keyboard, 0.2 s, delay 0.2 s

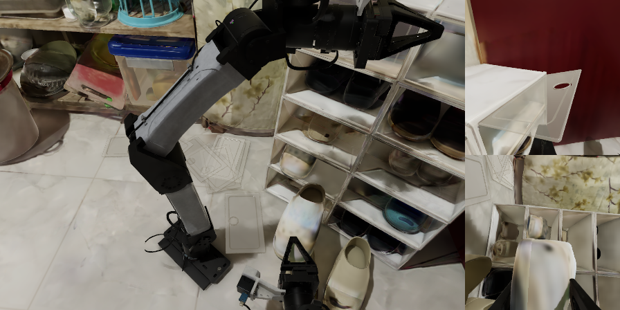R 129 595 270, 2 5 100, -5 -100 5, 53. L 256 178 373, 97 -7 -23, -24 -2 -97, 0. Camera 786, 0 74 67, 100 0 0

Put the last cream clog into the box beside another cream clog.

R> f5 w1 x10
